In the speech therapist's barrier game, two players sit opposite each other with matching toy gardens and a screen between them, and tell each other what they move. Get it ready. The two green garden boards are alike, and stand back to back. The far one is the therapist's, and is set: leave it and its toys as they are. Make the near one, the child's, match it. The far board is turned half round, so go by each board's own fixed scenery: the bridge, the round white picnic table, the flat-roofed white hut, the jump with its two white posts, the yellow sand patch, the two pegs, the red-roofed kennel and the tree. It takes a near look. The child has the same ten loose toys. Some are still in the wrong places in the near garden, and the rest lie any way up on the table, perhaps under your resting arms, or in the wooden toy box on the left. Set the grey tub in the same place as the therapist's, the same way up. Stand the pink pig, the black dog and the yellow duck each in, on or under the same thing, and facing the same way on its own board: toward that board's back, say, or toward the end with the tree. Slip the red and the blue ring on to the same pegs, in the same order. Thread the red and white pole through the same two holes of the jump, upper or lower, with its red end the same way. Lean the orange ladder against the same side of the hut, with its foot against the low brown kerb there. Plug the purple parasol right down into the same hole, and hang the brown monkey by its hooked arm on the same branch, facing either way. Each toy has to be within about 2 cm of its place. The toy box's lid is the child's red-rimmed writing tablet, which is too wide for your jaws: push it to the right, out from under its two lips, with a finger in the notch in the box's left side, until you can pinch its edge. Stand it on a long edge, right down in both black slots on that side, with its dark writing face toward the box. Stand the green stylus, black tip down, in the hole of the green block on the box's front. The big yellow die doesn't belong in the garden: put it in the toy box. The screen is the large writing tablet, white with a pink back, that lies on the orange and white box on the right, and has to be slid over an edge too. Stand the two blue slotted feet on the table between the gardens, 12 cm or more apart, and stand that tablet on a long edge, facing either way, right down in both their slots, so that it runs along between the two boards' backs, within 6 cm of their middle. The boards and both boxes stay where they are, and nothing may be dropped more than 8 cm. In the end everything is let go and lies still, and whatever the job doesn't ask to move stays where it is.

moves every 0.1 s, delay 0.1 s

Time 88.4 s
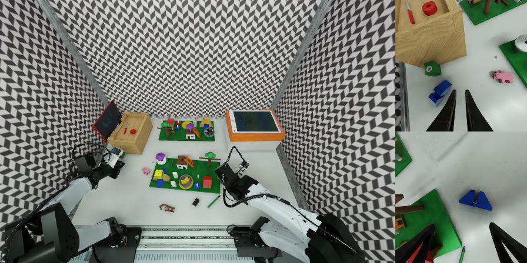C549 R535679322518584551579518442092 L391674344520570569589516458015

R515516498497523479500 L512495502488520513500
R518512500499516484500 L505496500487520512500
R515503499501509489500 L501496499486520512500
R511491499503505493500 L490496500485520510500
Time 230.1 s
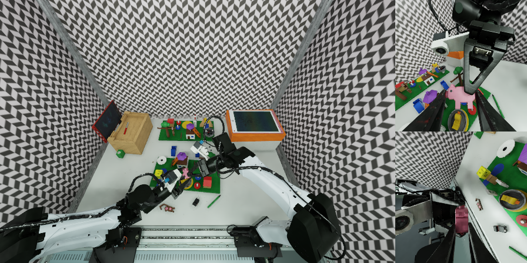C549 R484640312412545482533583546020 L483641316574508567565515426049

L500499500502500501511
R501507499490503496490 L499508499504500507500
R502510498487504495490 L499510499505500508500
R502510499487504495490 L499510499505500508500
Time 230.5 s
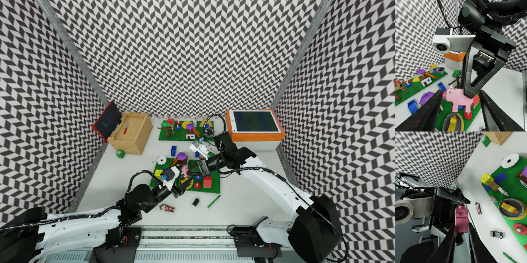C549 R484637312411542483527579555020 L484638316574505567567508426062

R502510499488504495490 L488519492503500511500
R502509499490503496490 L477527486500499513500
R501505499493503497490 L469531481498498514500
R503495503499503499490 L468533477497498515500
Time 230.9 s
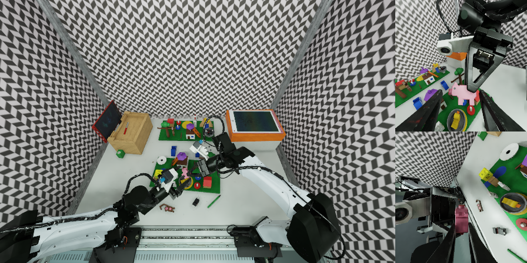C549 R484639312412544481531583547020 L480639314573506568567512427062

R504487506504503500490 L469539473496500518500
R515484517510508498490 L468535479493500520500
R525480527514513496490 L466529487491500520500
R523480526515512496490 L476528494492500519500
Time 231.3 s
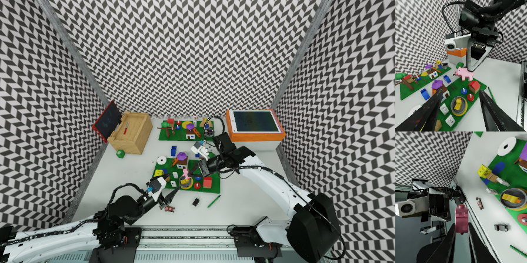C549 R486639312413546483535583543019 L470639307573509568567514427062

R528481526517513495490 L478529505489498520500
R532485525518513493490 L479534513485498522500
R532487524517513493490 L479529514485498519500
R537493523517513490490 L477523513484499516500
